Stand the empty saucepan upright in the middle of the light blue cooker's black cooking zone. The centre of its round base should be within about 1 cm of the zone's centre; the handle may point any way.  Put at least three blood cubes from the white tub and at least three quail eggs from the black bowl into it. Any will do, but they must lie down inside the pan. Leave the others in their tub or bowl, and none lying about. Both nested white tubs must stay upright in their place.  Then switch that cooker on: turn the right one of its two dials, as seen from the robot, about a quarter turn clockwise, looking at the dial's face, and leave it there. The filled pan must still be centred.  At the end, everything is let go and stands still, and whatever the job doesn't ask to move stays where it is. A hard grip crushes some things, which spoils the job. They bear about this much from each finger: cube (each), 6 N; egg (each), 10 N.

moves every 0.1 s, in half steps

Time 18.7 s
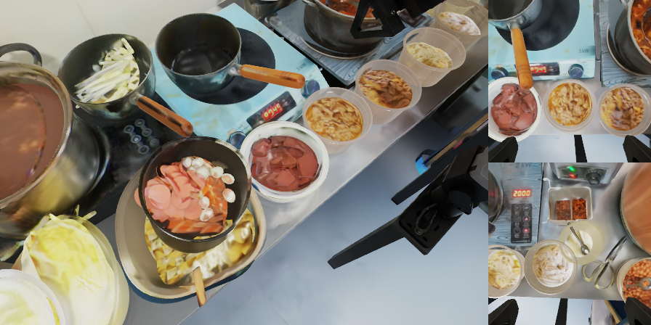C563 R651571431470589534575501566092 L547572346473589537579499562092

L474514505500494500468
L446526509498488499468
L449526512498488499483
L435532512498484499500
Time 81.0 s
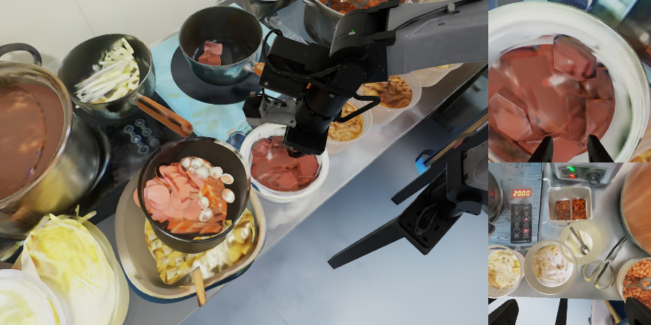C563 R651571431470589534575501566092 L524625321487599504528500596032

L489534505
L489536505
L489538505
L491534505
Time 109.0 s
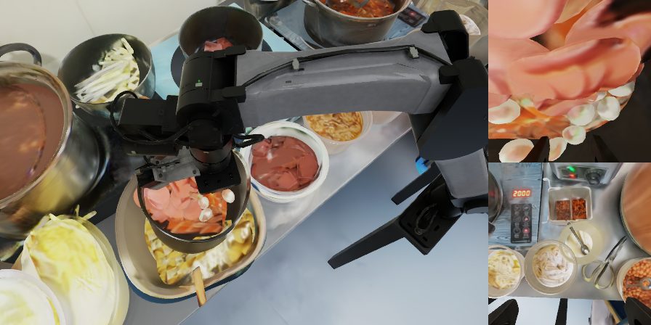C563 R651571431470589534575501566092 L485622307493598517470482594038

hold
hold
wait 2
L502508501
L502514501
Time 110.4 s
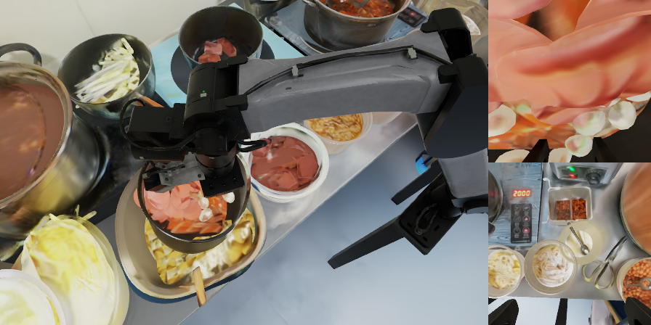C563 R651571431470589534575501566092 L487626307494598517470482594038

L497506505
L499506504
L499506504
L499506504
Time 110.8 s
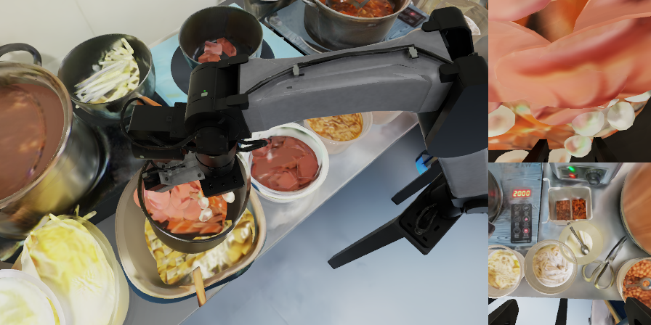C563 R651571431470589534575501566092 L487626307493598517470482594038

L499506504
L499506502
L500500500
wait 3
L500500500500500500482
L500500500500500500482
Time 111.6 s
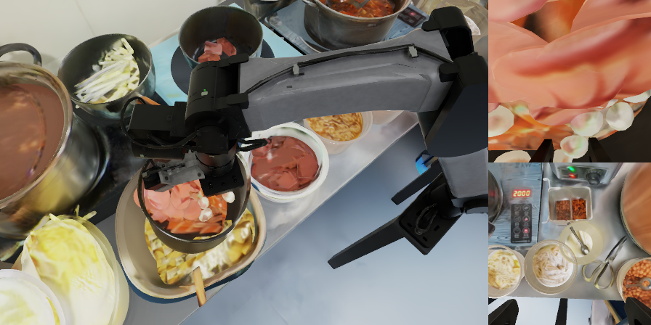C563 R651571431470589534575501566092 L486626307493598517470482594025

L500500500500500500490
hold
hold
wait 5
L499500498500500500505
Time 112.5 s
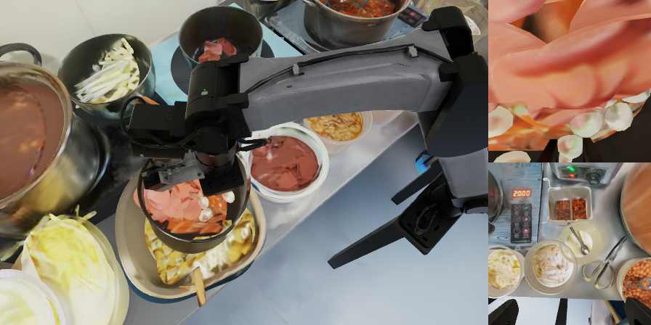C563 R651571431470589534575501566092 L486626307493598517470482594021

L499500498500500500505
hold
hold
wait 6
L500500500500500500493
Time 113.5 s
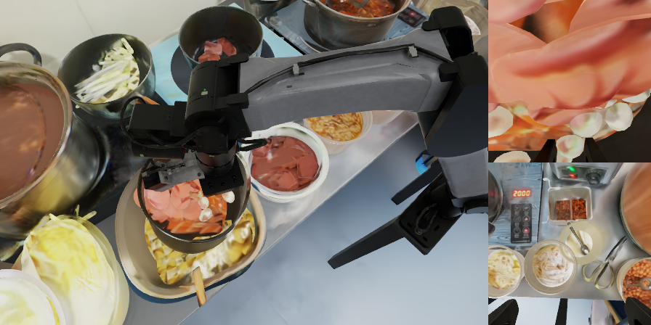C563 R651571431470589534575501566092 L486626307493598517470482594024

L500500500500500500493
L500500500500500500495
hold
hold
hold
L500500500500500500507
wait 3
L501478496
L504458493
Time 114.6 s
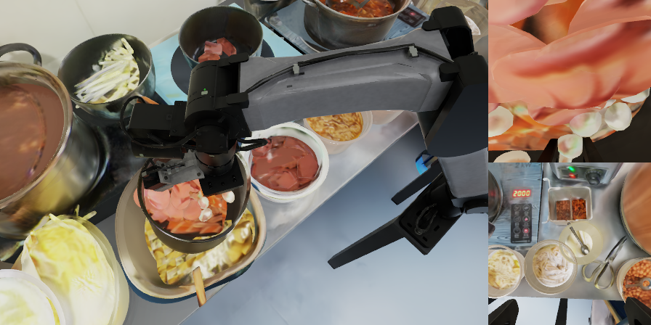C563 R651571431470589534575501566092 L486625307492598517470482594021

L505428488499500504500
L513410486499500504500
L523396502498504509500
L528380519496506516500
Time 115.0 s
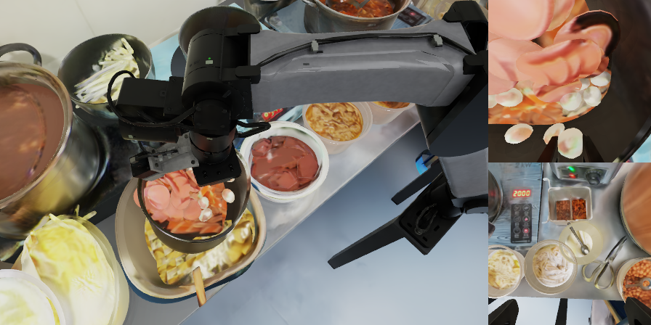C563 R651571431470589534575501566092 L485614307487598517471480594021

L528402548493510521500
L522426571491514521500
L518458591489516520500
L509488562491508513500
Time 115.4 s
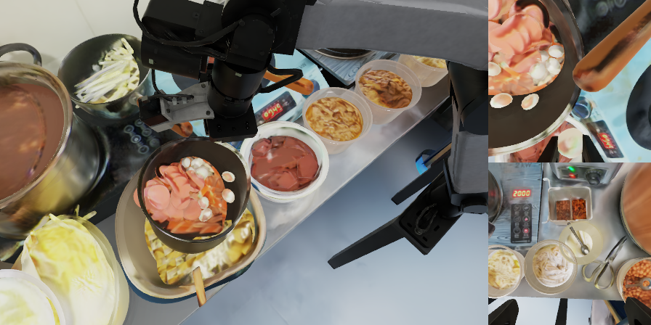C563 R651571431470589534575501566092 L489602319480597515482481596021

L498498552492504515500
L493490556491504519500
L491480569491506526500
L492474559492504523500
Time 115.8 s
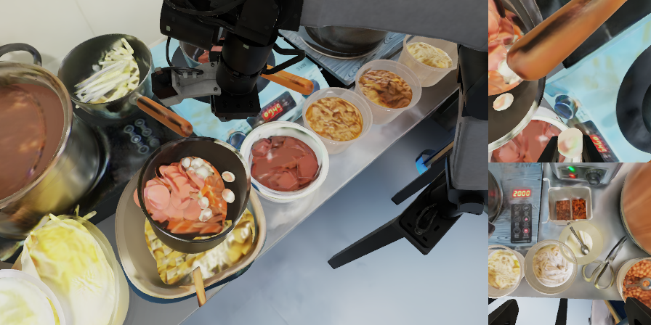C563 R651571431470589534575501566092 L490604329476596512488484598021

L490474561493504525500
L490476559493504525500
L491478569491504526500
L491478555494504523500
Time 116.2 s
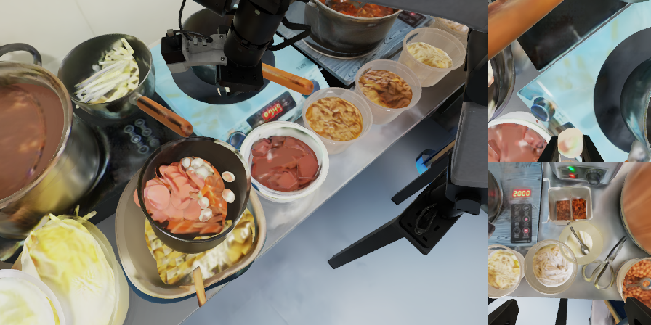C563 R651571431470589534575501566092 L491603340469595510495487599021

L490476559495504524500
L488478560493504527500
L489476572490506530500
L491478555493504525500
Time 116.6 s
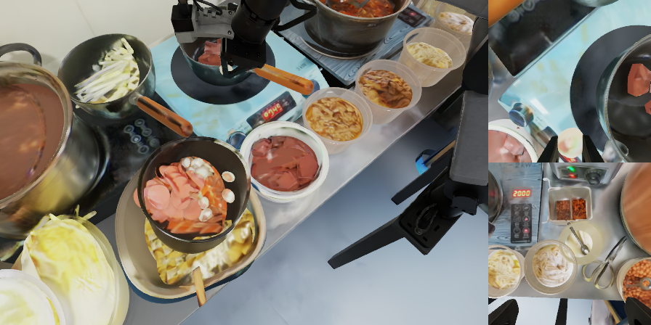C563 R651571431470589534575501566092 L491601351461592509502491600021

L490478559495504524500
L484480561493502525500
L482480568491504527500
L480482562495504524500
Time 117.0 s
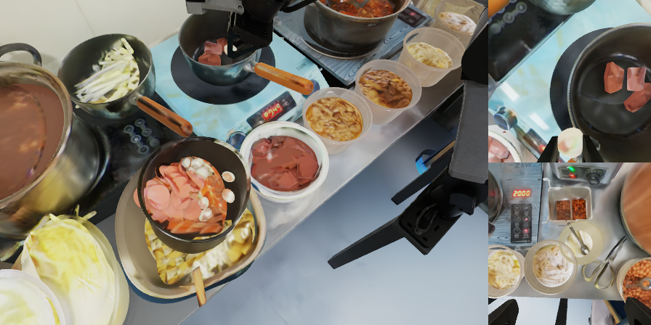C563 R651571431470589534575501566092 L493598361454588508508495600021

L477490559496502522500
L473500545495500518500
L473502543494498516500
L475502543494500516500
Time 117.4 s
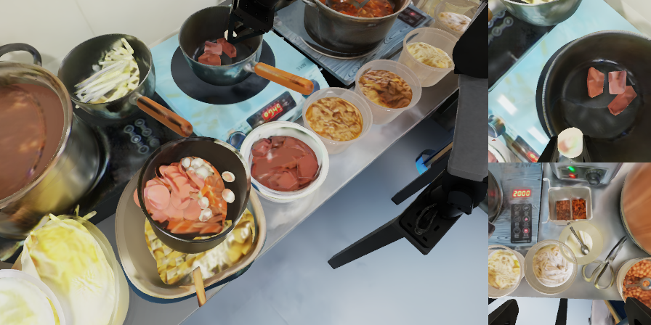C563 R651571431470589534575501566092 L493597367449586508511498599021

L478500540496500516500
L480502533498500513500
L479500527498498513500
L477500527498498513500
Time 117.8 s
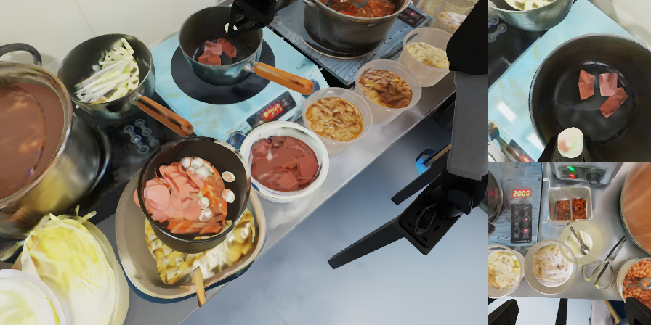C563 R651571431470589534575501566092 L493597371447584507513500599021

L477502529498498513500
L480502531497500511500
L480504524499498511500
L480504518498498509500
